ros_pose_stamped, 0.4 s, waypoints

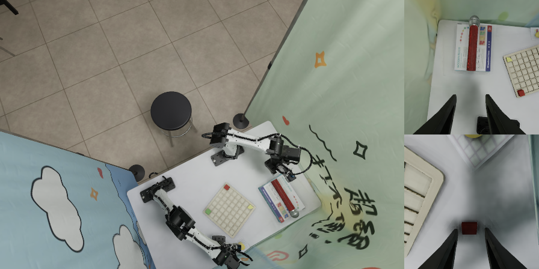R 406 -56 17, 0 -1 -100, 86 -51 0, 46. L 206 378 198, 48 3 -88, 8 -100 1, 50. Camera 133 -10 1358, -22 11 -97, 46 89 0
right_pose: {position: {x: 0.4058, y: -0.0558, z: 0.0171}, orientation: {x: 0.868, y: 0.497, z: -0.001, w: 0.003}}
right_gripper: {position: 0.0455}
left_pose: {position: {x: 0.2063, y: 0.3782, z: 0.1977}, orientation: {x: -0.968, y: -0.043, z: -0.247, w: 0.005}}
left_gripper: {position: 0.0501}

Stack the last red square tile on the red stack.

right_pose: {position: {x: 0.4049, y: -0.0561, z: 0.0131}, orientation: {x: 0.868, y: 0.496, z: -0.006, w: 0.002}}
right_gripper: {position: 0.0433}
left_pose: {position: {x: 0.2066, y: 0.3778, z: 0.1970}, orientation: {x: -0.968, y: -0.043, z: -0.248, w: 0.005}}
left_gripper: {position: 0.0497}
